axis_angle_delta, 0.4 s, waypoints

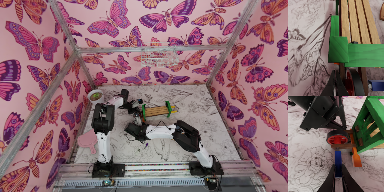R 299 120 46, 77 8 -64, 14 -99 4, 16. L 417 120 46, 9 -66 -75, -99 -13 0, 4. Camera -125 71 887, 64 0 -77, -2 -100 -2

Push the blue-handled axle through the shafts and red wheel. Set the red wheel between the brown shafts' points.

right position: 0.9 0.8 0.0; rotation: 0.91 -0.39 0.14 1.3; gripper: 0.0
left position: -0.1 0.0 0.0; rotation: 0.21 0.98 0.00 0.3; gripper: 0.4
